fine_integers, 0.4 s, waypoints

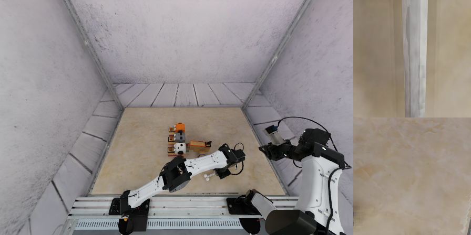R 230 -397 236, 59 6 -80, 32 -94 16, 56. L 163 -184 41, 0 -8 -100, -92 -38 3, 9. Camera -43 62 784, 65 0 -76, 0 -100 0
23044,-39727,23574,28813,5497,9670,5620,16307,-18387,4122,25564,-17121,674,938

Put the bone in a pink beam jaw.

22987,-39679,23553,28818,5552,9629,5580,18310,-16390,12122,25536,-14329,581,0
